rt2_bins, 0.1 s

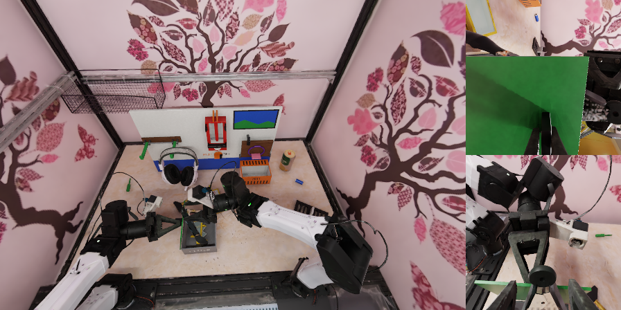R 203 76 230, -8 97 -23, 100 8 2, 49. L 186 129 172, 20 -96 -21, 1 -21 98, 8. Camera -73 -51 817, 66 -4 -75, -5 -100 1

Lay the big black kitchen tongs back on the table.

0 128 130 127 128 129 128 118 128 128 128 128 128 128 255
